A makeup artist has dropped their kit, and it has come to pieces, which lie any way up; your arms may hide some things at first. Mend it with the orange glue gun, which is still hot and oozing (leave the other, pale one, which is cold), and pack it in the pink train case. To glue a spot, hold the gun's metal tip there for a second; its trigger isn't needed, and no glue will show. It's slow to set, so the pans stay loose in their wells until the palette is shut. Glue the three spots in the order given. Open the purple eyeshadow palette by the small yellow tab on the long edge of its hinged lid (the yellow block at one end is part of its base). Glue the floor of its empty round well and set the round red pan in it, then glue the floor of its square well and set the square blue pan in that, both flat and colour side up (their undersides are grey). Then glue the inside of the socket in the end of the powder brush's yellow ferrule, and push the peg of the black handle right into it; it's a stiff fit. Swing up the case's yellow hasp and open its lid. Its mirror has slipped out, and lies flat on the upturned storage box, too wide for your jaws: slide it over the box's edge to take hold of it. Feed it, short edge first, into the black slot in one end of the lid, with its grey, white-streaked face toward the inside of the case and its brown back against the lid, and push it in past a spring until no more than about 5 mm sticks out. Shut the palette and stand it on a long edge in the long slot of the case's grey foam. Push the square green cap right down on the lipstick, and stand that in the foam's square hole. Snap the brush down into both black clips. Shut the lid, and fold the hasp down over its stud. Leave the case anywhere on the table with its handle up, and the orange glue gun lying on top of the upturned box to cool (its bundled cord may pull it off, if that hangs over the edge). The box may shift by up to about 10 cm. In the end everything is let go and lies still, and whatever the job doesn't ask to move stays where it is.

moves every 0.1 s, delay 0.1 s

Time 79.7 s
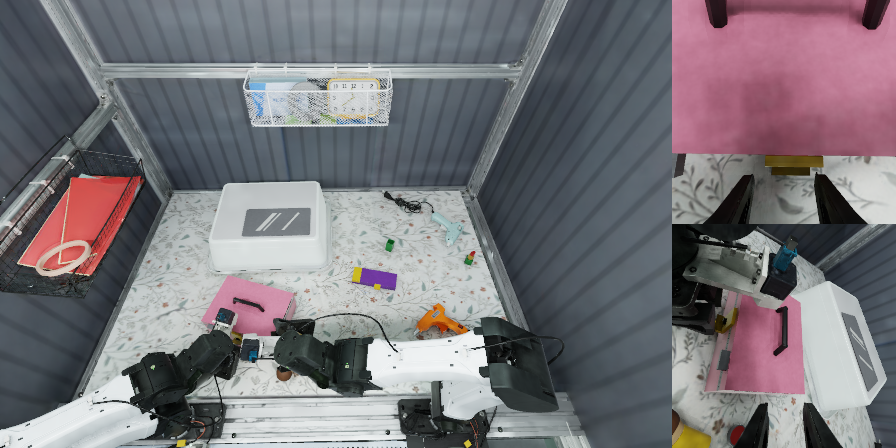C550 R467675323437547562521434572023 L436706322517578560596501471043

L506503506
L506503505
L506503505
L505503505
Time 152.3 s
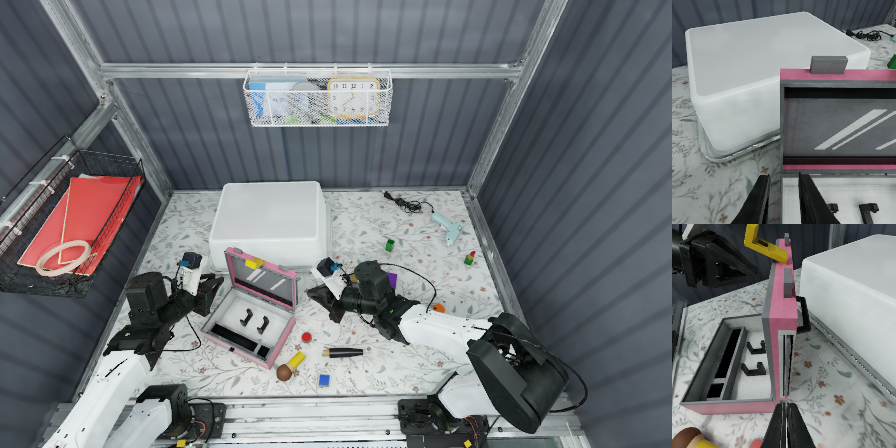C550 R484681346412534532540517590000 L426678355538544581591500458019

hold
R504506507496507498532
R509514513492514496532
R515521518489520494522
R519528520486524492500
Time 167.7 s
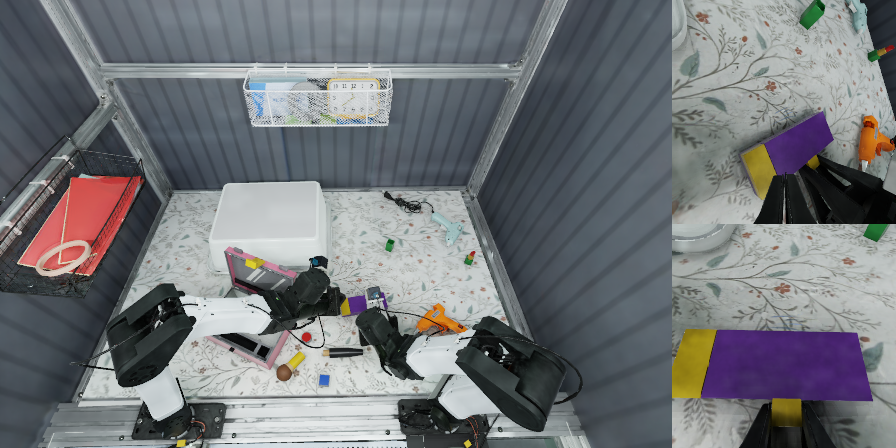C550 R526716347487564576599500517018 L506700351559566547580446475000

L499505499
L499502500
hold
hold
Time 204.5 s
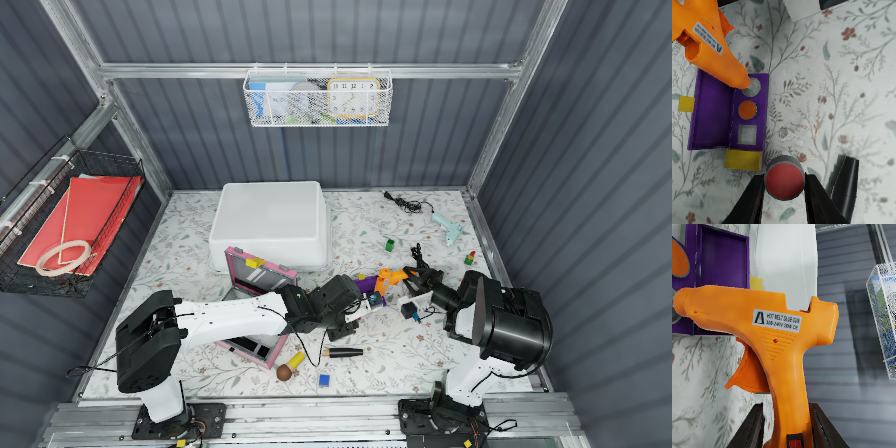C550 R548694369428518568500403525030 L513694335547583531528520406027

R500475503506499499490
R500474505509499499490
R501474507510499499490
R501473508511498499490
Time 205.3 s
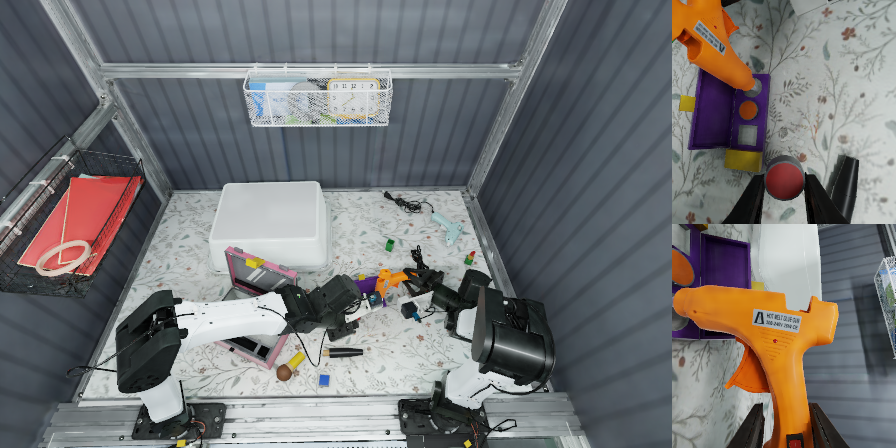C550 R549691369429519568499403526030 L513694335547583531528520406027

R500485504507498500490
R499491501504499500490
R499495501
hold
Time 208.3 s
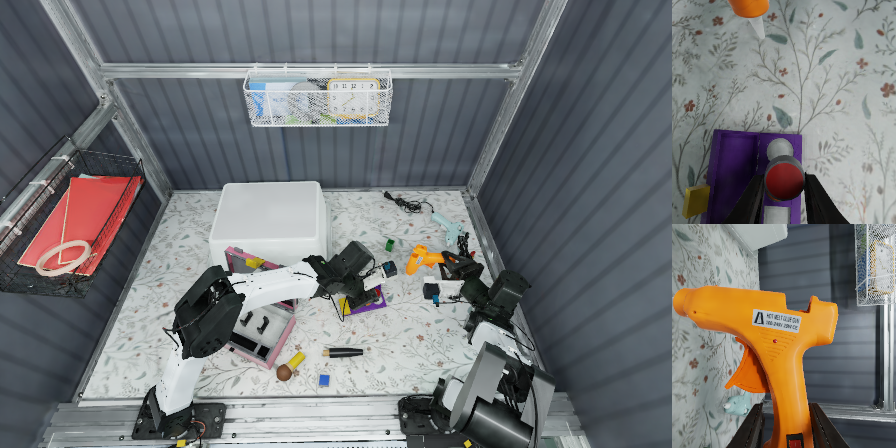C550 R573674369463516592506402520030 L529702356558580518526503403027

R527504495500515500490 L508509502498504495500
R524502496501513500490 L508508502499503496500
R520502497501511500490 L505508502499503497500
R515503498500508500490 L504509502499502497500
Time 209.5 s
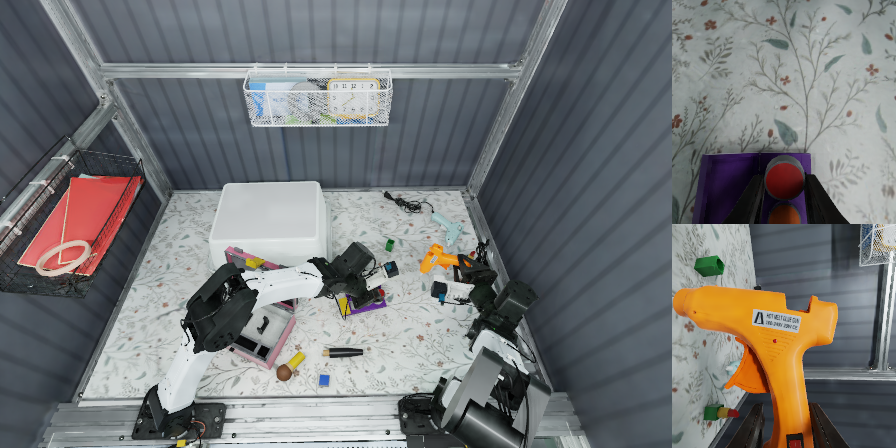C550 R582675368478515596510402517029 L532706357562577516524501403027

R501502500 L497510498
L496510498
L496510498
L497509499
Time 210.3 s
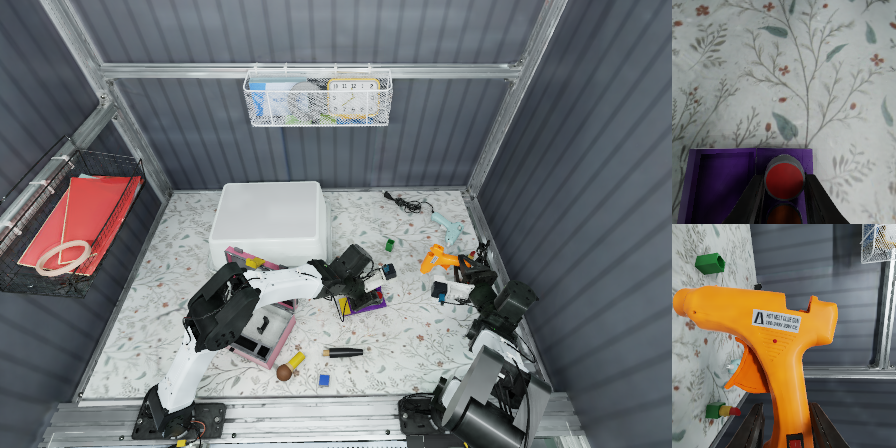C550 R582675368479515597510402518029 L531709357562577514523499403027

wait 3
L500500499500500501500
L501501497500500503500
L501502497
L500503498
L501504500
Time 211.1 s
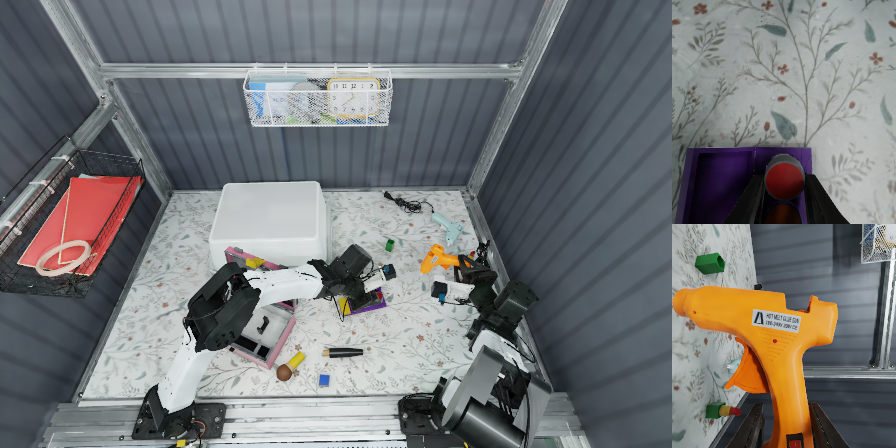C550 R582675368479515597510402518029 L530709356561578514523499403027

L501505500
L501506501
L501506501
L501506501
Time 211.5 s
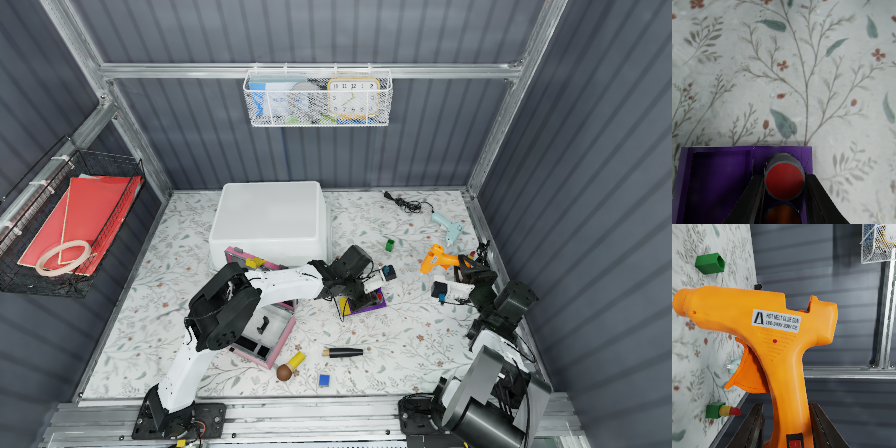C550 R582675368479515597510402518029 L530711356561578513523499403027

L502505501
L501504501
L501504501
L500503501
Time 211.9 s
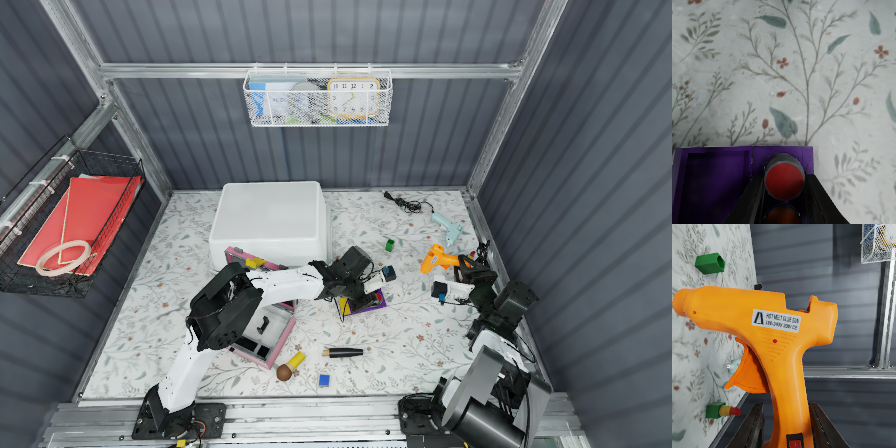C550 R582675368479515597510402518029 L530711356561578513523499403027

L499503500
L498504499
L497504499
L497502499
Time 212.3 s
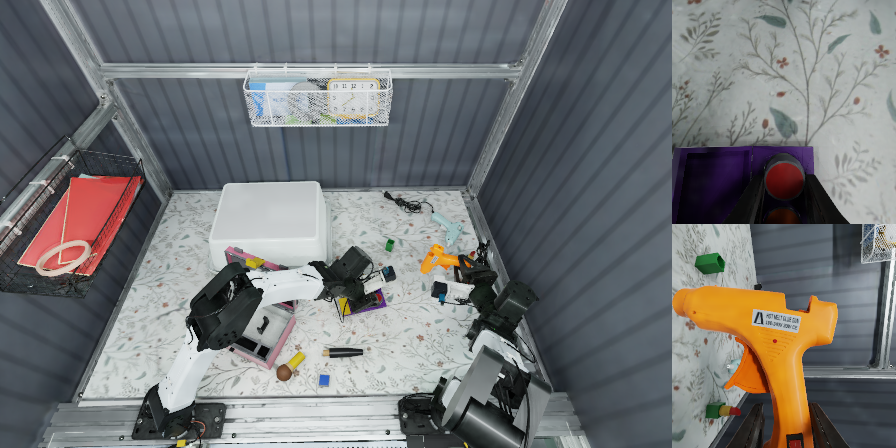C550 R582675368479515597510402518029 L530712356561578513523499403027

L497501499
L497501498
L497501497
L496501497
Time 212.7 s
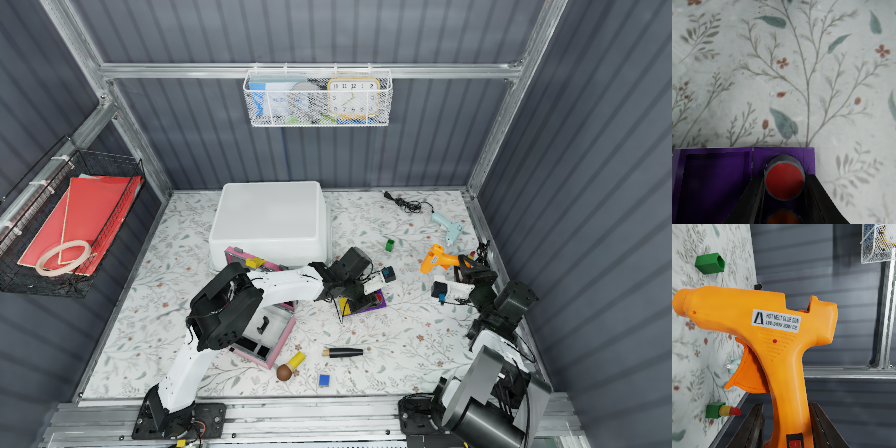C550 R582675368479515597510402518029 L530712356561578514523500403027

L496501497
L496501497500500502514
L496501498500499502507
L495501499
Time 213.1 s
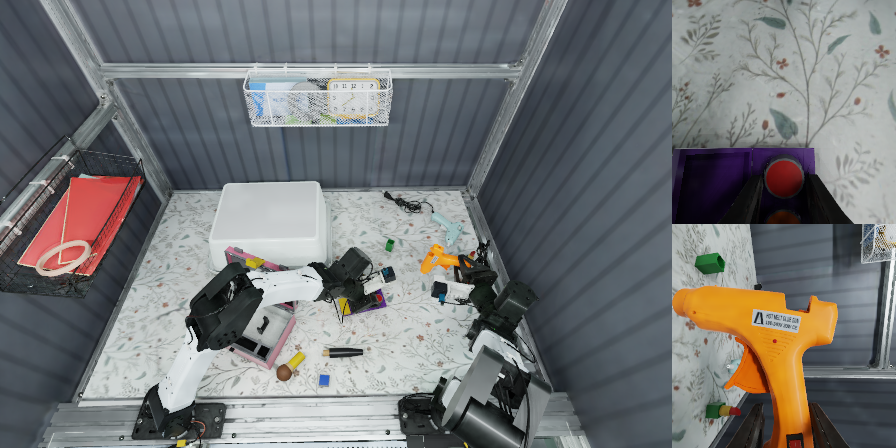C550 R582675368479515597510402518029 L530712356562577514522500403037

L496501499
L496501499
L497501499
L498500499
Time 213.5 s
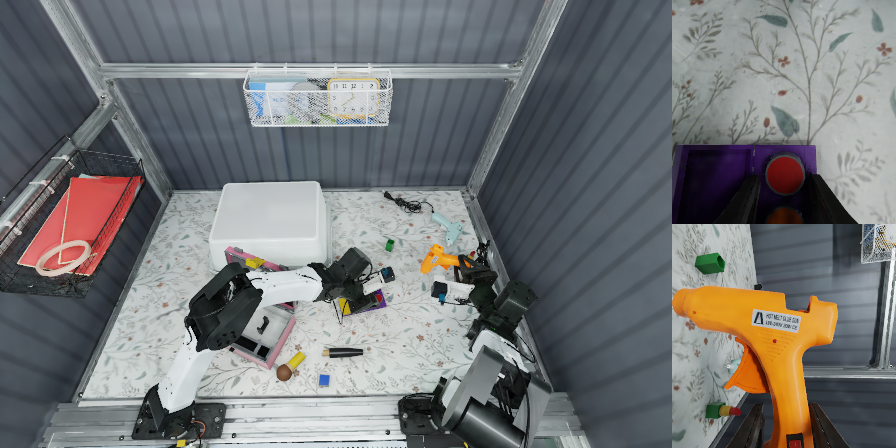C550 R582675368479515597510402518029 L530712356561578515523501403035

hold
hold
hold
hold
hold
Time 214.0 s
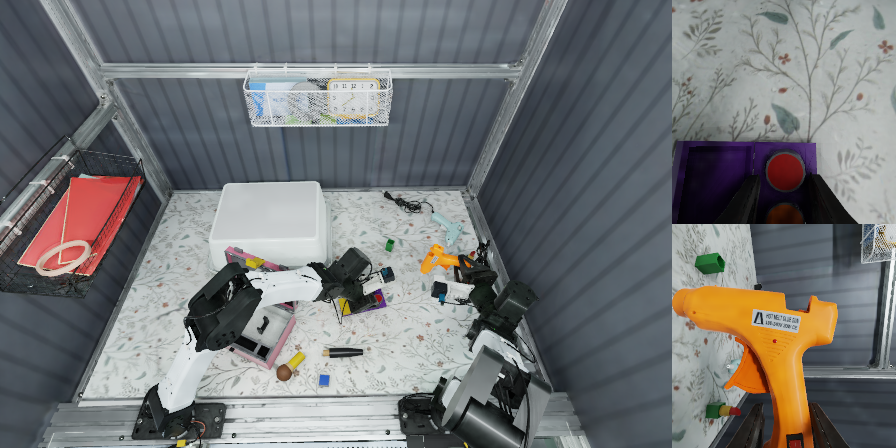C550 R582675368479515597510402518029 L529712356560578515523501403035

L503500499
L506500499
L508500499
L510500499500501500500
L510499499
L510500499
L510500501
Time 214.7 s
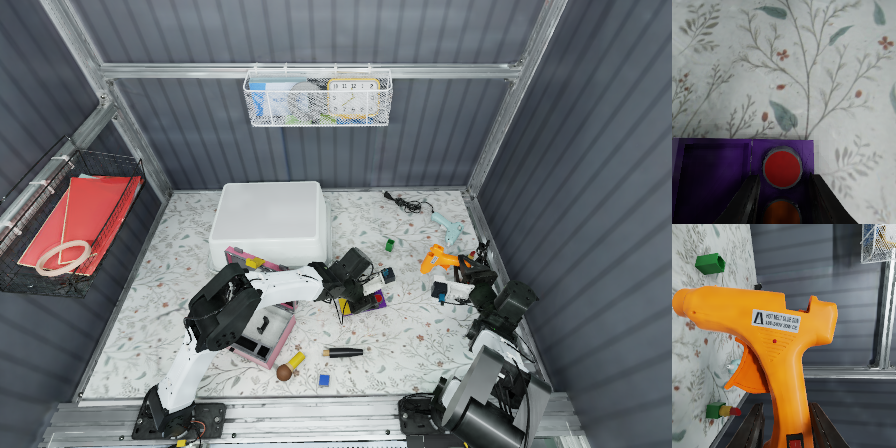C550 R582675368479515597510402518029 L529712356558580514523500403034

L511500501
L511500501
L511500502
L510500502501501497500
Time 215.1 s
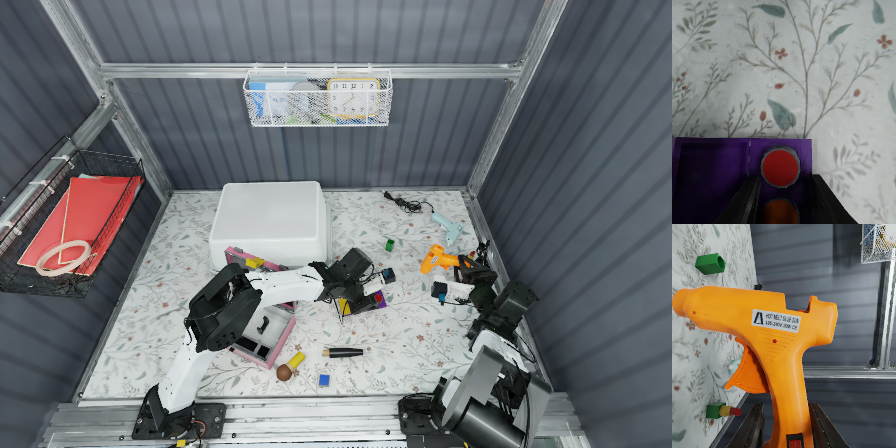C550 R582675368479515597510402518029 L529712355558580514523500403034

L508500503
L506500502
L505500501
L503500500
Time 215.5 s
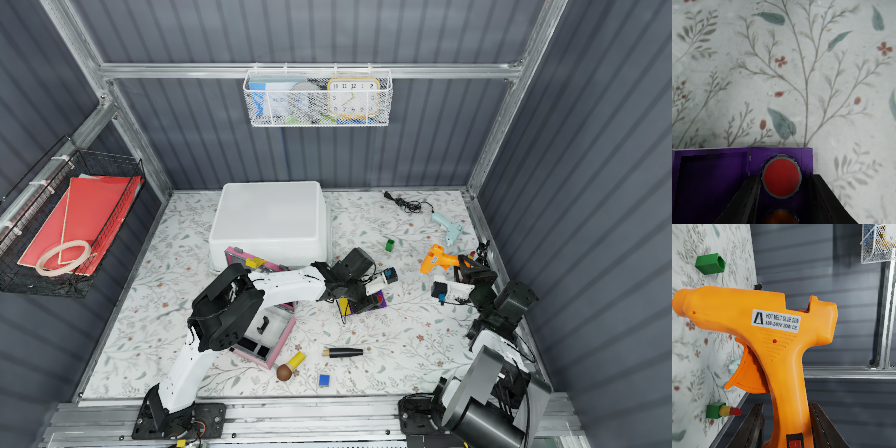C550 R582675368479515597510402518029 L531712356559579515523501403034

hold
hold
hold
hold
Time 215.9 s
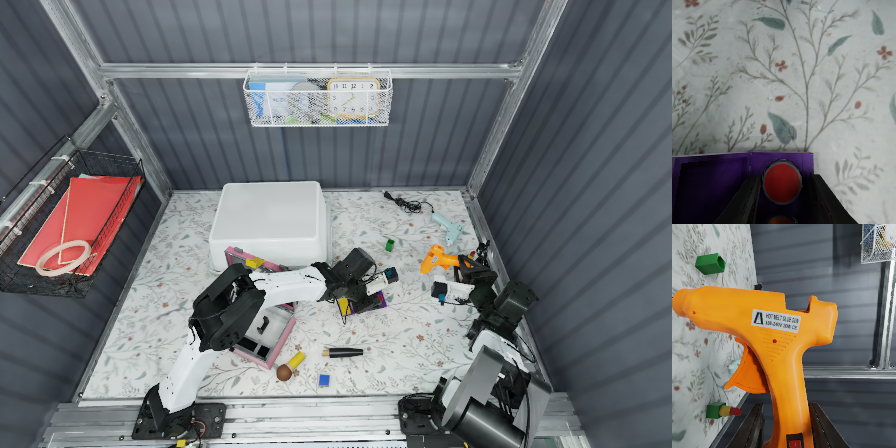C550 R582675368479515597510402518029 L532712356560579515523501403034

L500500499499500500495
L499500499499500500495
L499500500500500500490
L499501500500500500490
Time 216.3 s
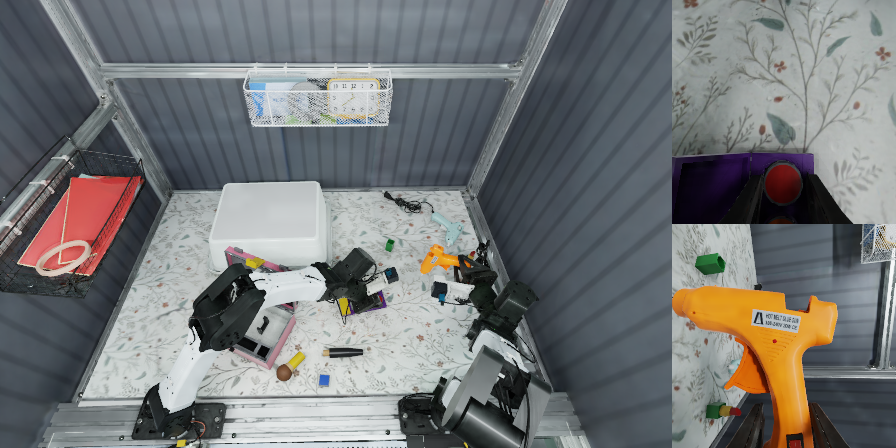C550 R582675368479515597510402518029 L532712356560578514523501403028

L499501500500500500490
L499501500500500500490
L499501500500500500495
L499501500500500500495
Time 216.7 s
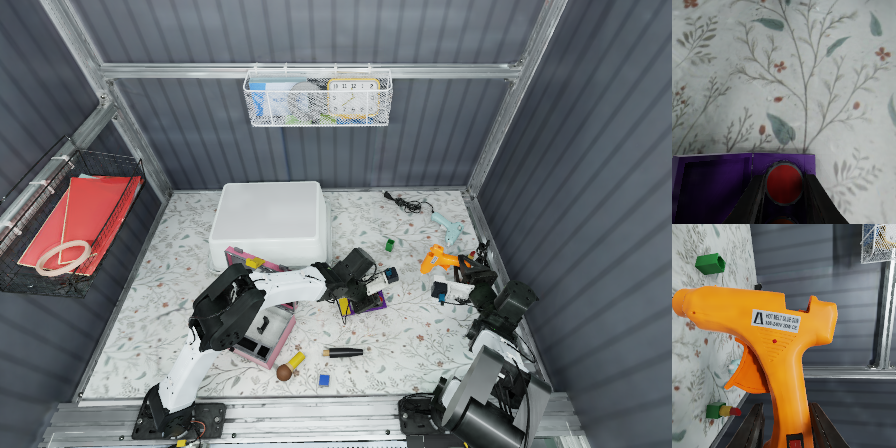C550 R582675368479515597510402518029 L532712356560578514523501403027

L499501499500500501495
L499501500500500500505
hold
hold
L498500500
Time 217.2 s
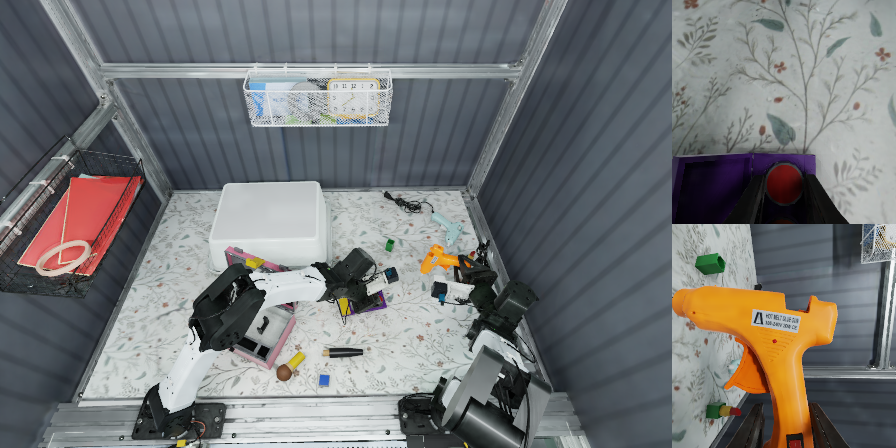C550 R582675368479515597510402518029 L532712356561578515523501403027

L498500499
L497500500
L496500500
L495500500
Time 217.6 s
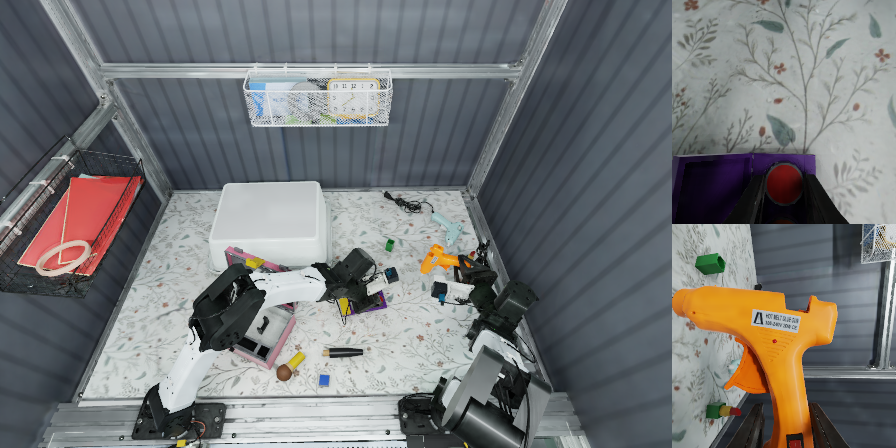C550 R582675368479515597510402518029 L532712356561578515522501403027

L494500499
L494500499
L494500498
L494500498
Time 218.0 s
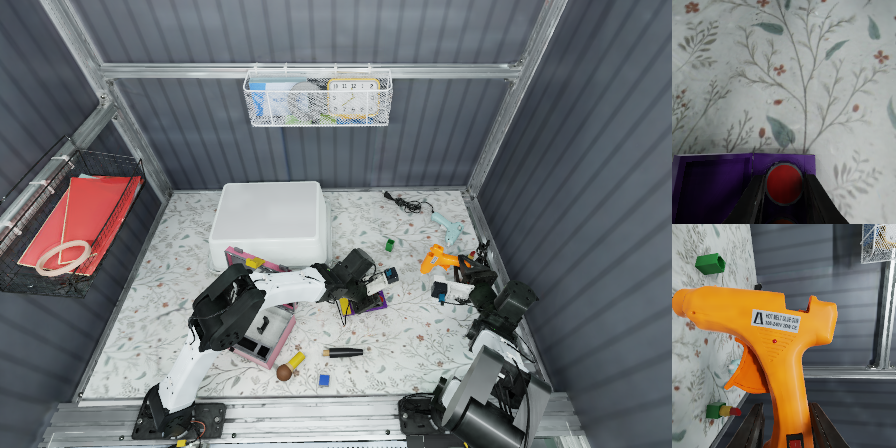C550 R582675368479515597510402518029 L532712356562577515522501403027

L494501498
L495500498499500502514
L495500498499500503508
L495500498
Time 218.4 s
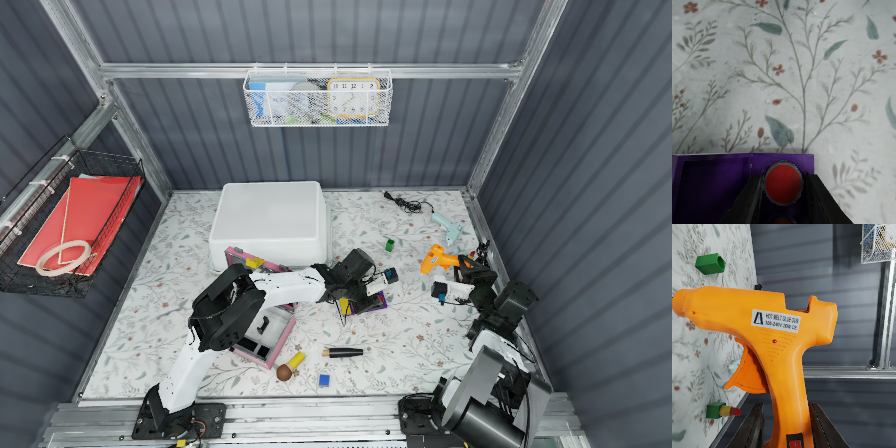C550 R582675368479515597510402518029 L532712355562577514522500402037

L495500500
L496499501
L496499501
L498499501
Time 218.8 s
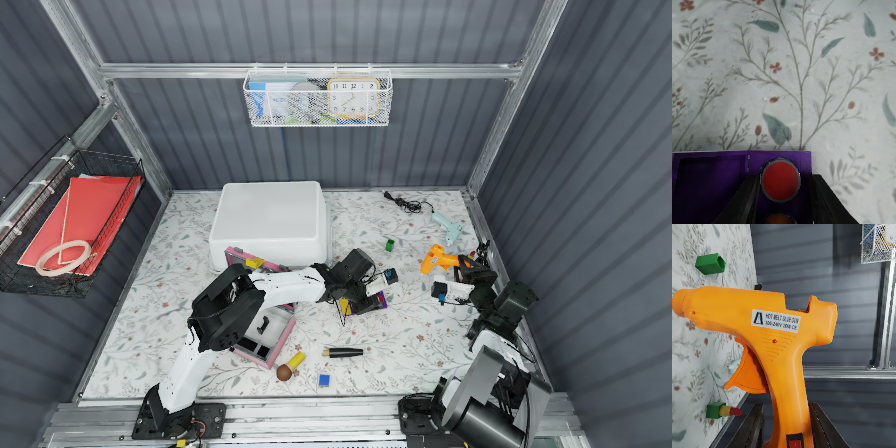C550 R582675368479515597510402518029 L531712355561578513521500402035

L499499502
L500499502
hold
hold
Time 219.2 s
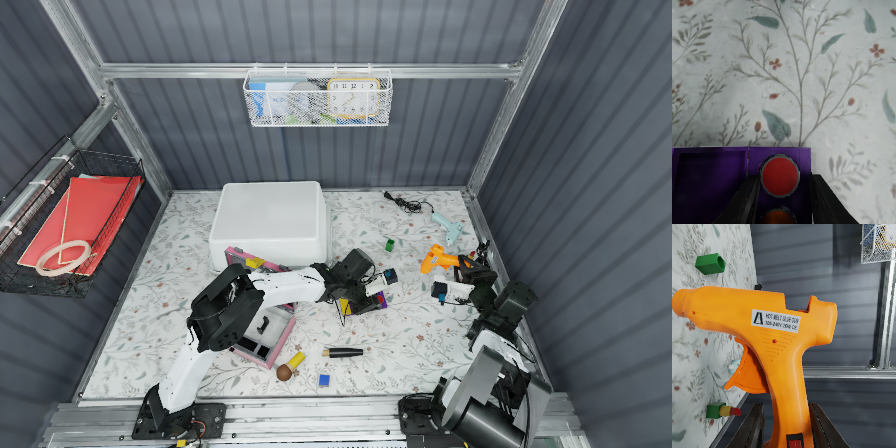C550 R582675368479515597510402518029 L531712355561578513522500402035

L501499502
L501499502
L501499502
L501499502
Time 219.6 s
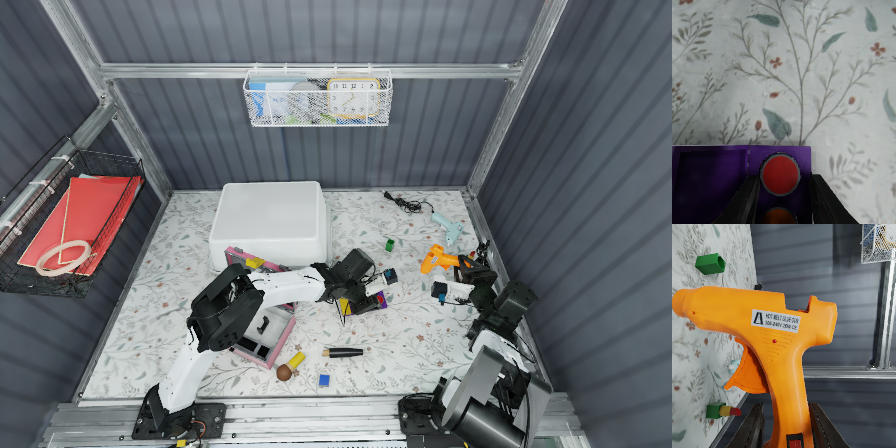C550 R582675368479515597510402518029 L531712355560579513522500402035

L502499501
L502499501
L502499501
hold
L501498501
L501496501
L500492501
L501488501
L502479500
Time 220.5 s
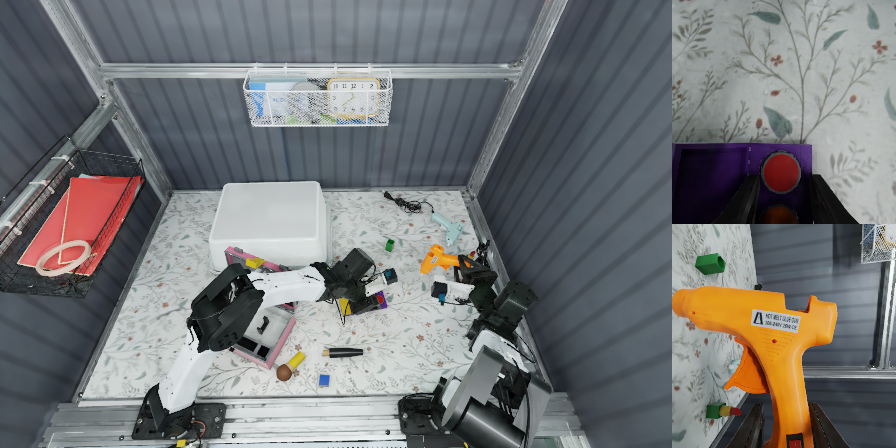C550 R582675368479515597510402518029 L530712355559580514522500403035

L502471501
L504454501501501497500
L507437503502501495500
L509441504503501493500
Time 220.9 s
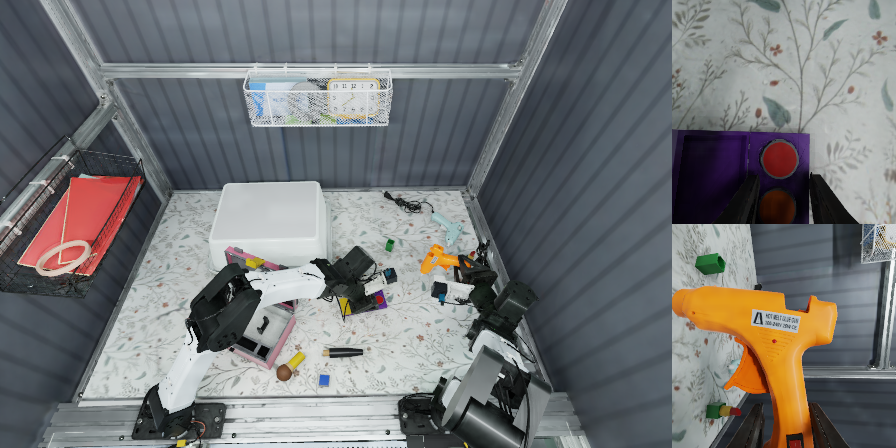C550 R582675368479515597510402518029 L529708355555583512523499403035

L508454503503501493500
L504474501502501495500
L504486501501501496500
L505487502501501495500
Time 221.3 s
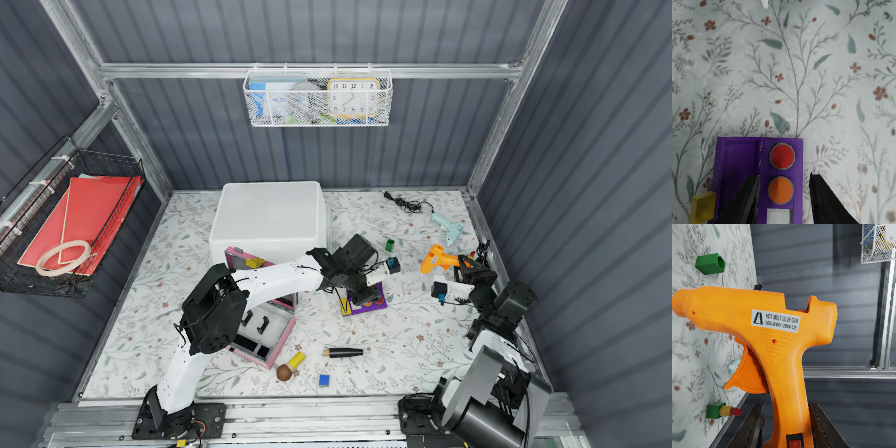C550 R582675368479515597510402518029 L529700355556582513523500403035

L507486503502501495500
L507486503502501495500
L507486503502501495500
L507486503502501495500
L506488502502500495500
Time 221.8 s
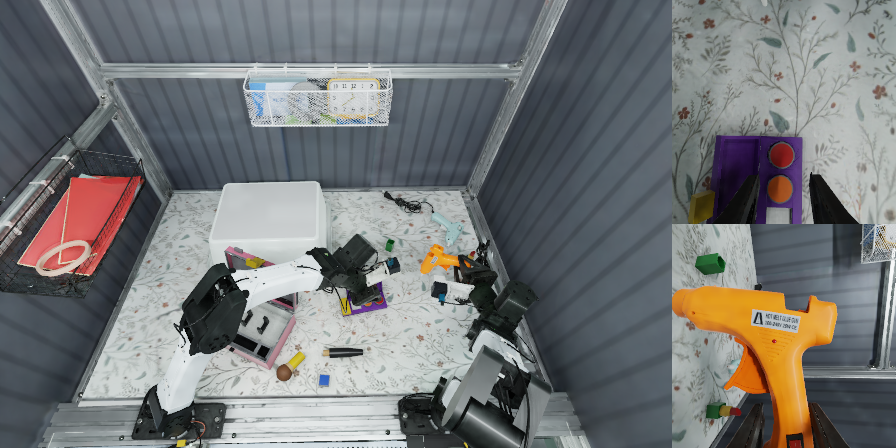C550 R582675368479515597510402518029 L530699355557581513522500403035

L504491502501500496500
L502496500
L500502499
L498505499
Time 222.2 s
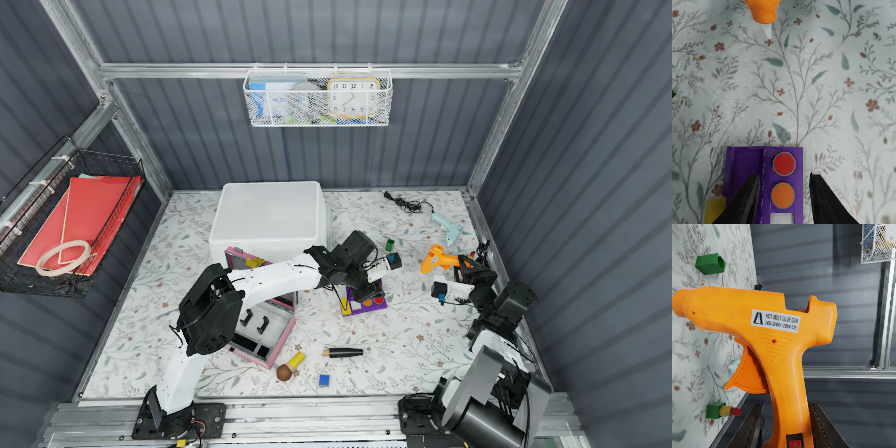C550 R582675368479515597510402518029 L531695356561578514522501402035

L498506499
L498506499
L498505499
L498505499
L498505499
L498505499
L498505499
L493506484499502505507
L488507470498504508507
L484507459498506510505
L482501454499507510500
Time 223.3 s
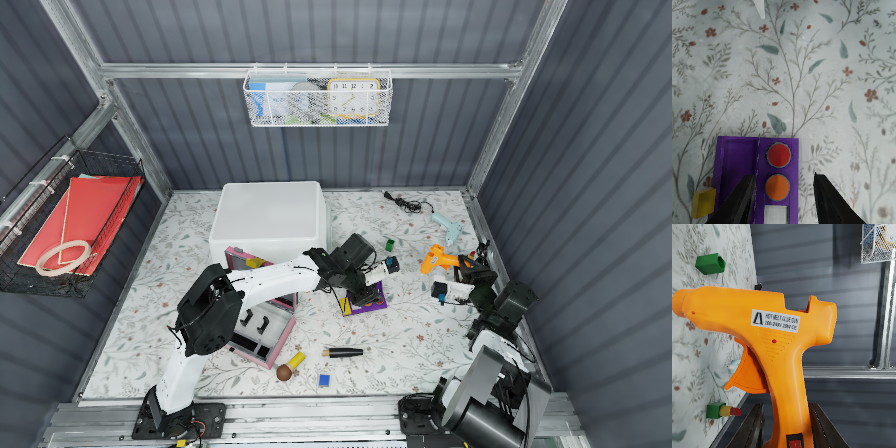C550 R582675368479515597510402518029 L528698351557582511521498402042

L481498452500507510500
L478499455501507511500
L475502458501507512500
L472505459501508513500
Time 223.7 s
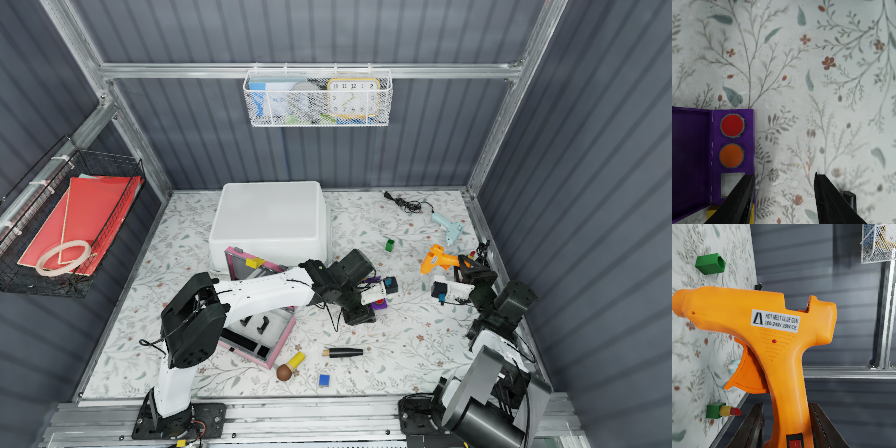C550 R582675368479515597510402518029 L523697337551586505514498401042

L470507459501508513500
L468506460501508514500
L467506461501508513500
L466505462502508513500
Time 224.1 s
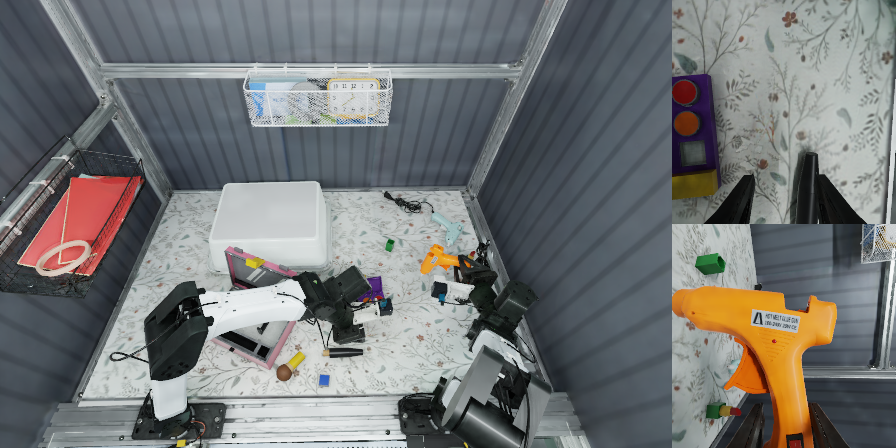C550 R582675368479515597510402518029 L515699325542591501507497400042

L463506463502509513500
L462506464502509514500
L464506468502508513500
L471505477502506511500
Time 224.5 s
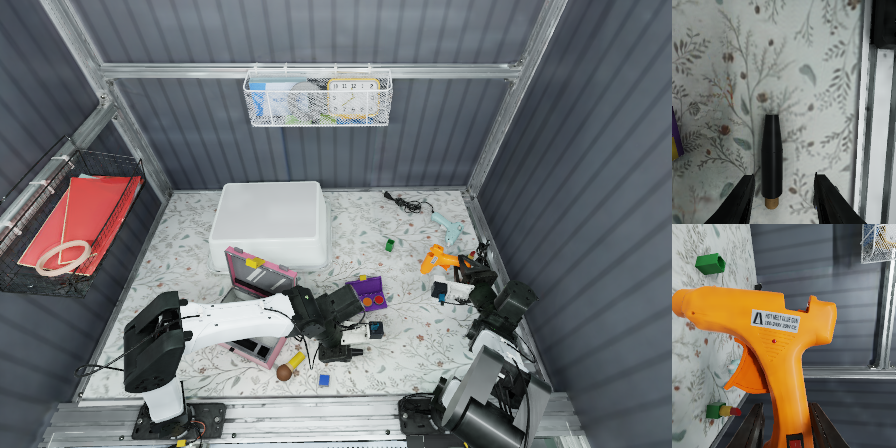C550 R582675368479515597510402518029 L505700314533594498500498400042

L473505481502506510500
L475505484502506509500
L475505484502506509500
L478504485502506508500
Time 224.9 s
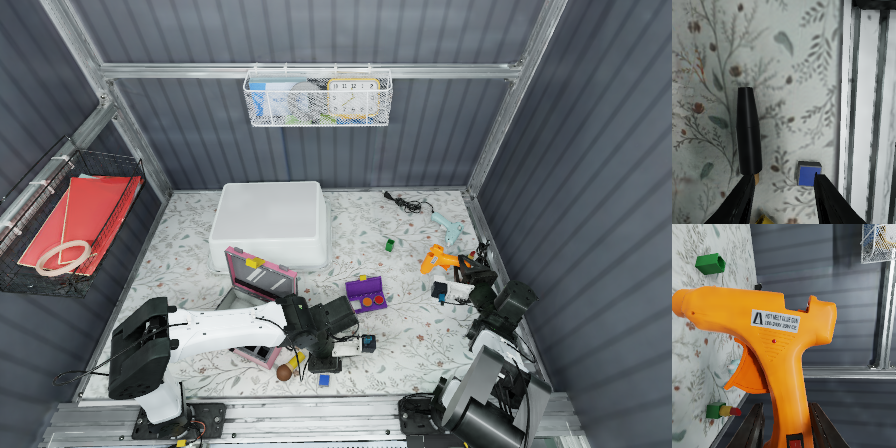C550 R582675368479515597510402518029 L500700309528596497497498400042

L481503488502505508500
L482503489502505507500
L483503490502504507500
L483503490502504507500
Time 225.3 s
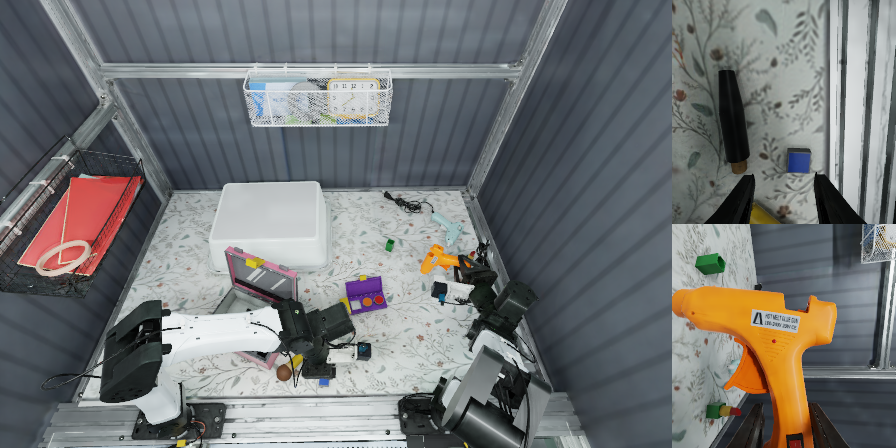C550 R582675368479515597510402518029 L497701306525597496494498400042

L484503491502504506500
L484503491502504506500
L486502493502504506500
L489501495502503505500
